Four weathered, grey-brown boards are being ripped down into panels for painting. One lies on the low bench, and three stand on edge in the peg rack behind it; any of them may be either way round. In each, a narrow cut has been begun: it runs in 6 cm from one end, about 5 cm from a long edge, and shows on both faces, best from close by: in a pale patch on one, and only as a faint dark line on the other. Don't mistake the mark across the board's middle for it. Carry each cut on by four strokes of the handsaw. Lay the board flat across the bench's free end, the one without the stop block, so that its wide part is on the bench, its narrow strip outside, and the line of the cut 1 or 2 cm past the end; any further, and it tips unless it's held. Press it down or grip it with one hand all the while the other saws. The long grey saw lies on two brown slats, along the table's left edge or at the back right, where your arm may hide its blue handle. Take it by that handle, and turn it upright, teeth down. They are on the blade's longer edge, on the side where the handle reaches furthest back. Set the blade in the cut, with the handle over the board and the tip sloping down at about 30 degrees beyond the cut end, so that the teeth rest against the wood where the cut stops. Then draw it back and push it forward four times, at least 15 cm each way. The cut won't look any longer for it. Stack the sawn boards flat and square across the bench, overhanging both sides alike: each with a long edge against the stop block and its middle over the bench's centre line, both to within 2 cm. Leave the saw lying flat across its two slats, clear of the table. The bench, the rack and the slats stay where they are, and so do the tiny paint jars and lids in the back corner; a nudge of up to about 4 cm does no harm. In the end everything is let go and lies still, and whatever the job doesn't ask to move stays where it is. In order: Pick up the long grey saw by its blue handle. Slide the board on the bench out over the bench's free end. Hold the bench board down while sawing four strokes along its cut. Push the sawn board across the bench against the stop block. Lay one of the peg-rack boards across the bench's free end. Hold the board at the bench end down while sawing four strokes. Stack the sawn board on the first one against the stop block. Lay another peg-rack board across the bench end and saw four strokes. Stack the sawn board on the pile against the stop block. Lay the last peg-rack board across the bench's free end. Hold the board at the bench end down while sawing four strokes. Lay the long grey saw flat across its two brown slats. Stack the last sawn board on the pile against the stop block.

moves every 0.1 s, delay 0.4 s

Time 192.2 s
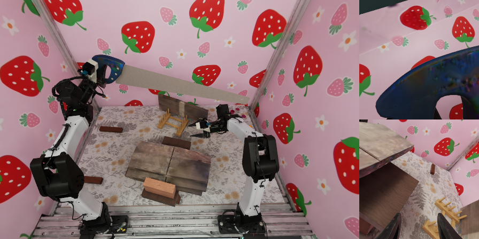C549 R510669375404527498487460591050 L418587406542458580585550482027

R460511490483500497500
R471509498489502499500
R484506502493502500500
R495502505496503501500
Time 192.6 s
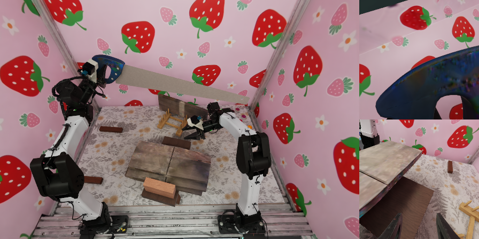C549 R502668369407532485480489597048 L418587406542458580585550482027

R499500505497502502500
R500501502497501502500
R500500501497501501500
hold
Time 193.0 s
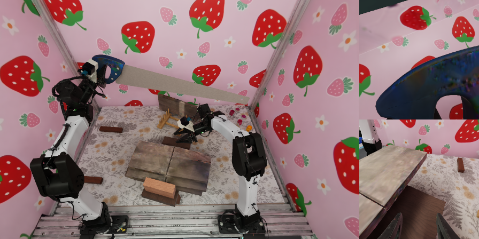C549 R493670366408534481479500598048 L418587406542458580585550482027

hold
hold
hold
hold
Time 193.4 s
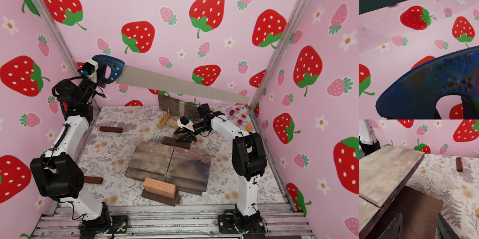C549 R492670367408533482481501598048 L418587406542458580585550482027

hold
hold
hold
hold
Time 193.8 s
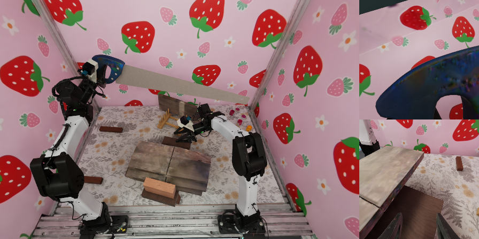C549 R492671367407533482481502598048 L418587406542458580585550482027

hold
hold
R504501487
R507501475
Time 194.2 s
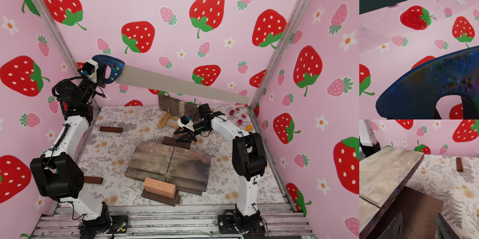C549 R492670367407532481481502598048 L418587406542458580585550482027

R505498467
R501486469505500502500
R495480473508500502500
R492484474507500502500
R489488471505499501500
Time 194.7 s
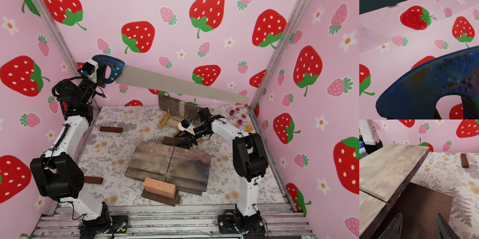C549 R494675362408533480481508598048 L418587406542458580585550482027

R488491469503499500500
R489492470
R489493470
R491493477
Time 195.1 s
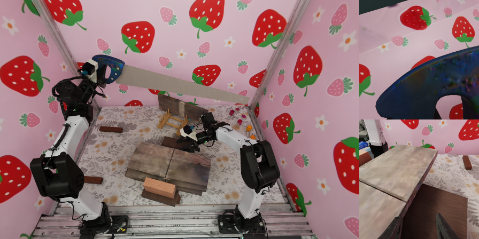C549 R495672354407531482482504598047 L418587406542458580585550482027

R491494478
R490495477496495500500
R491495477496494501500
R500489492496494501500
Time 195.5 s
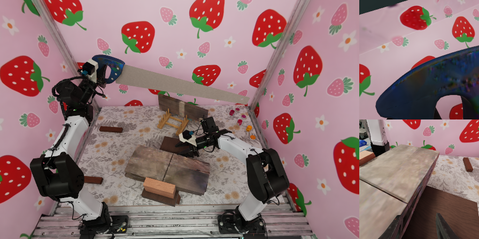C549 R494672348406532486485499599046 L418587406542458580585550482027

R507483506496494501500
R516481521496496502500
R524483536497499503500
R536495546500507504500
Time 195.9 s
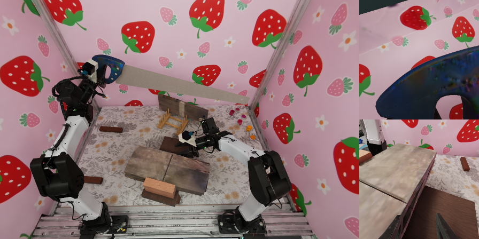C549 R493671348406533488487498599046 L418587406542458580585550482027

R541503548501510505500
R544510548502514507500
R545512554504517509500
R543512555506518509500
